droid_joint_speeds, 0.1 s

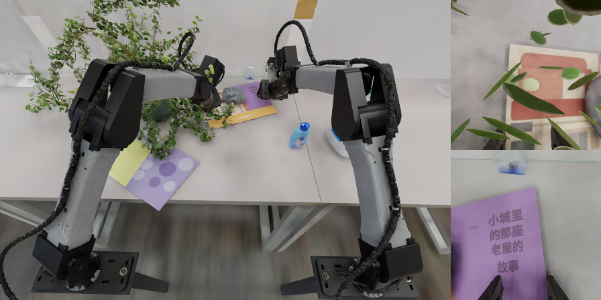R joints 13 146 115 -20 -9 8, 609 -141 18, 57 29 -77, 21 -96 -20, 42. L joints -28 140 107 -25 -16 -50, 539 74 20, 58 0 -81, 36 -89 26, 43. Camera -47 -2 566, 58 1 -82, 2 -100 0

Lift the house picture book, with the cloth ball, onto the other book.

[0.01, 0.00, 0.00, 0.03, 0.06, -0.01, 0.55, -0.01, 0.05, 0.11, -0.07, -0.02, -0.05, 0.55]
